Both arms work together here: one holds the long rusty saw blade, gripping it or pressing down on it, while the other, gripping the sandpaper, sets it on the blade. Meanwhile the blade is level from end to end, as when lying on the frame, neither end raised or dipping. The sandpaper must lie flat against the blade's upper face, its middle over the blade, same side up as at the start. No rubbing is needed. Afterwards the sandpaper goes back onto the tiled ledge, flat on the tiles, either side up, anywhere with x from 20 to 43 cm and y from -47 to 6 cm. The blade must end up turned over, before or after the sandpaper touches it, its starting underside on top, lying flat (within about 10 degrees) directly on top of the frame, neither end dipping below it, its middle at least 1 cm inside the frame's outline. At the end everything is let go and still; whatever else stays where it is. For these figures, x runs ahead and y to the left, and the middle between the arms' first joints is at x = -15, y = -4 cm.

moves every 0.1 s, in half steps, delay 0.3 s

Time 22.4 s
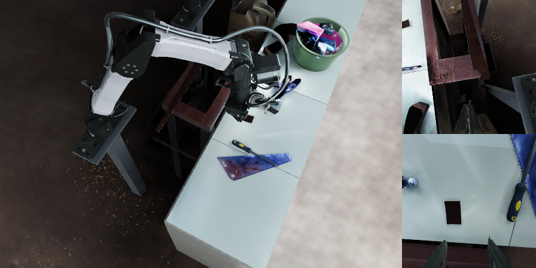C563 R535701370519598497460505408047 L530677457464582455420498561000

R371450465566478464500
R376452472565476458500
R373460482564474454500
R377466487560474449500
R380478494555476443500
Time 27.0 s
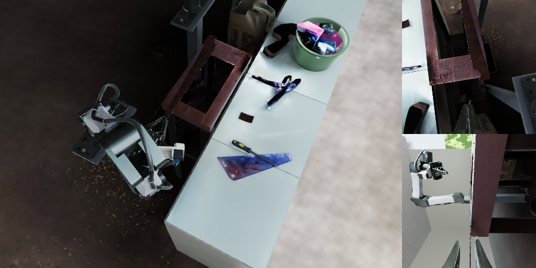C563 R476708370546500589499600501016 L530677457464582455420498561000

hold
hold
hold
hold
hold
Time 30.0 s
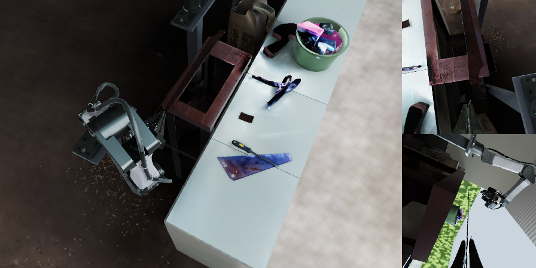C563 R475702372544500590464408518003 L530677457464582455420498561000

R500532496512502521497
R500526496507502512497
R500522496505502509497
R500514496505502507497
R501510497505502507497
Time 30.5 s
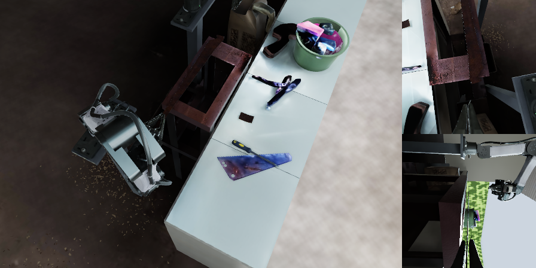C563 R475707372544500590496400502003 L530677457464582455420498561000

R501508497504502505497
R502508495504504505497
R502508495504504505497
R500508496504502505497
R501506497
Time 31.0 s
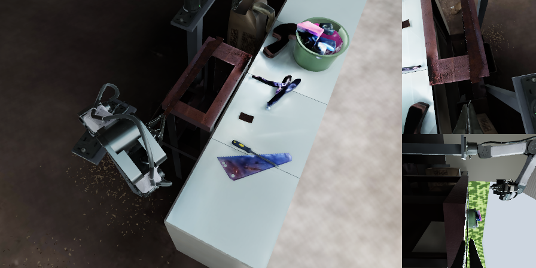C563 R474709372544500590498400501003 L530677457464582455420498561000

R501504497
hold
hold
hold
hold
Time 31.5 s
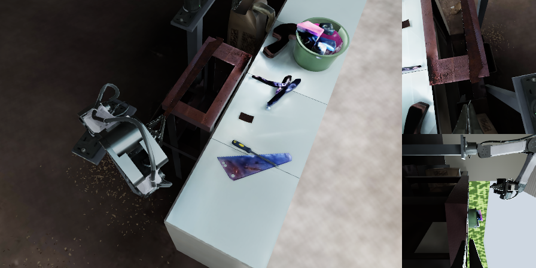C563 R475710372544500590500400500003 L530677457464582455420498561000

hold
R502500499500502500515
R501500497500502500515
R499498498500502500525
R499496496500500500515
R491496476500500500507
R483496455
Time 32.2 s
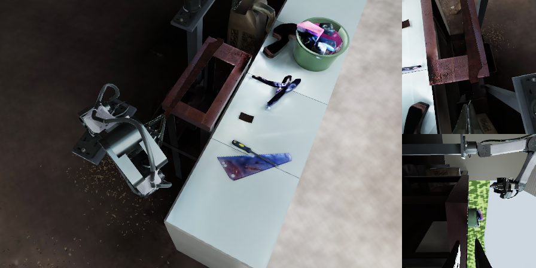C563 R475710372544500590500400499020 L530677457464582455420499561000

R472496425
R460498410497492499500
R458500424497488499500
R460502445497486499500
R469502475500486500500
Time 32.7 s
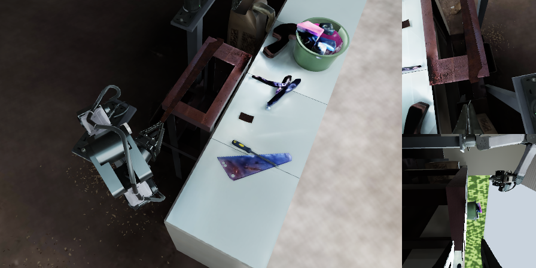C563 R474709361549499587501400499030 L530677457464582455420499561000

R479502495500488500500
R486500503500490500500
R493498503500494500500
R496498501
hold
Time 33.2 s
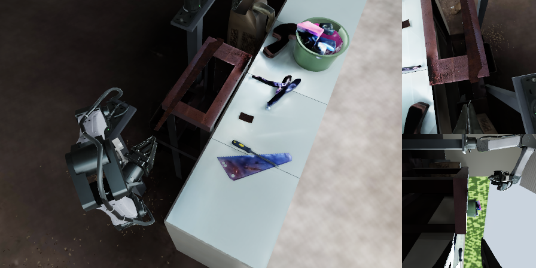C563 R469709352547500588500400500030 L530677457464582455420499561000

hold
hold
hold
hold
hold
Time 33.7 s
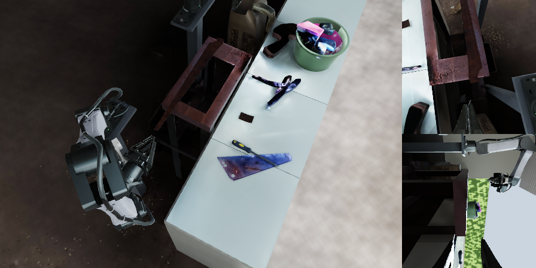C563 R468709352545500589500400500030 L530677457464582455420499561000

hold
hold
hold
hold
hold
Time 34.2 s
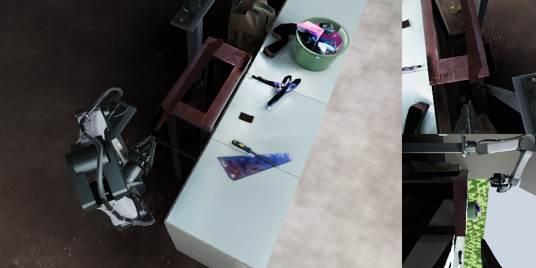C563 R468709352545500589500400500030 L530677457464582455420499561000

hold
hold
hold
hold
hold
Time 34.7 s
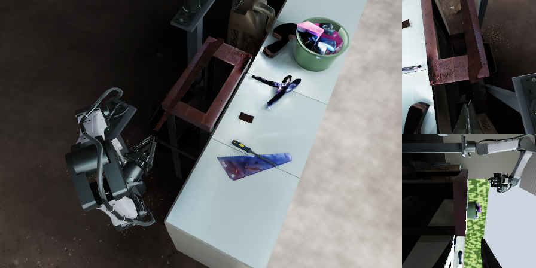C563 R468709352545500589500400500030 L530677457464582455420499561000

done
